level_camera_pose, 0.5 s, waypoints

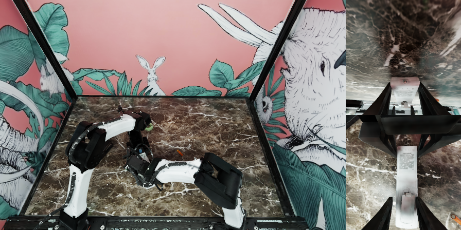R -119 839 339, -22 88 41, 92 6 38, 44. L -153 863 437, 9 97 -24, 93 1 37, 48. Camera 882, 1 77 63, 100 -1 0
R470710335478588541592506538044 L462716359509597476593501537048

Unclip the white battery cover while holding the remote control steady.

R472711335482588544593500537044 L462717360508597478593500536037
